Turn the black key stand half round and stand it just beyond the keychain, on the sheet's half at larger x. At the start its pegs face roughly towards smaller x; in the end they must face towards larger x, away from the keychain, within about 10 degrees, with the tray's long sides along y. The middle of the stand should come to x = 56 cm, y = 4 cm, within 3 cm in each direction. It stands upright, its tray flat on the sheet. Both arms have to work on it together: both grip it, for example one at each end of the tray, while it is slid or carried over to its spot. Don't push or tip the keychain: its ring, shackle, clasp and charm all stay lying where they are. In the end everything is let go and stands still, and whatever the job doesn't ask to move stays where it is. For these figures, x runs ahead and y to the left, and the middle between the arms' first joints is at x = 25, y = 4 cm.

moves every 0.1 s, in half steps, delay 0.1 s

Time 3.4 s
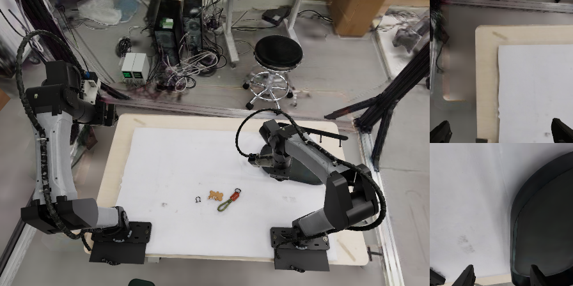C560 R565716339522598498527496596053 L415661362504589546600498495093

R506502483491496496500
R506502483491498496500
R505502485493498497500
R506502487495500497500
R503500493
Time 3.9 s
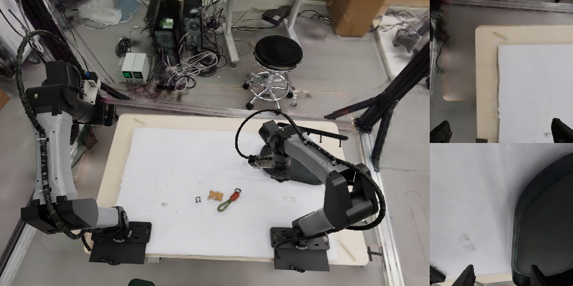C560 R566716338523597495525499597053 L415661362504589546600498495093

hold
hold
hold
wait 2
R508506517501498498500
R516512532500496496500
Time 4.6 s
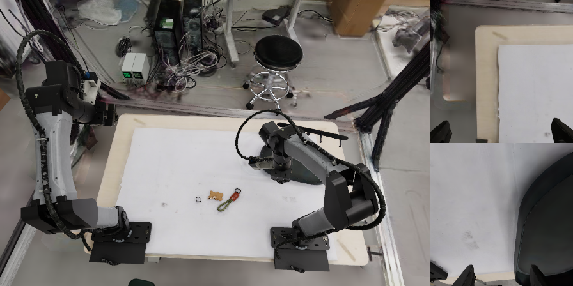C560 R566716337524597494525500597053 L415661362504589546600498495093

R517522539501496494500
R514526542504496495500
R505532536509496500500
R502538529508498502500
R502544519508500502500
